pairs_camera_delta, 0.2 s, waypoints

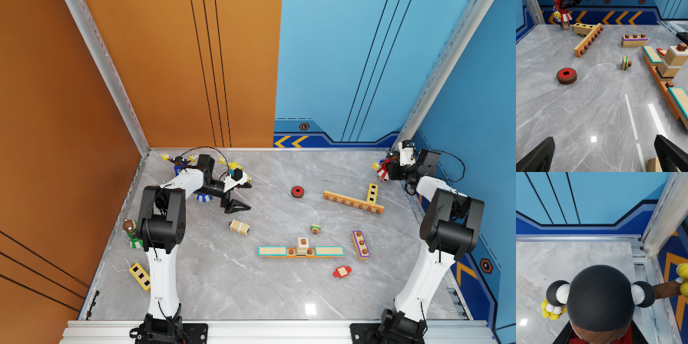R 536 -26 1049, -3 -28 96, 100 0 3, 40. L -36 88 942, 92 27 27, -3 75 -66, 92. Camera 883, 0 -64 -77

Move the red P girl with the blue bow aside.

R: position x=+4 y=-16 z=-6 rotation rx=+3.6 ry=+1.4 rz=-1.2 grip=-40 | L: position x=+0 y=+0 z=+0 rotation rx=-0.1 ry=+0.0 rz=+0.0 grip=+1
